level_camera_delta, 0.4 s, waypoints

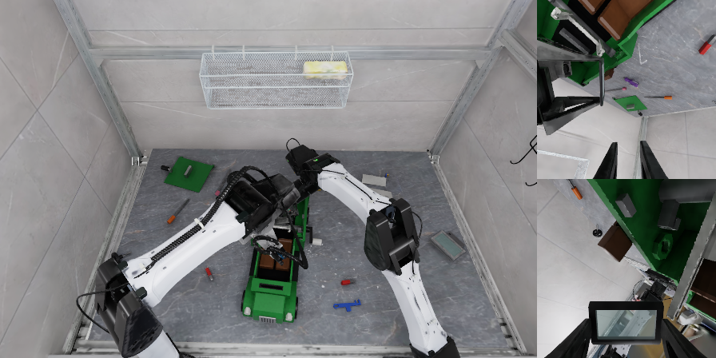R -20 742 477, -82 45 -35, 57 58 -59, 63. L -57 658 411, -20 82 53, -75 22 -63, 22. Camera 899, 0 78 63, 100 0 0

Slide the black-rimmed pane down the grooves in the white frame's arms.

R473472477496495510459 L506511503503507511499
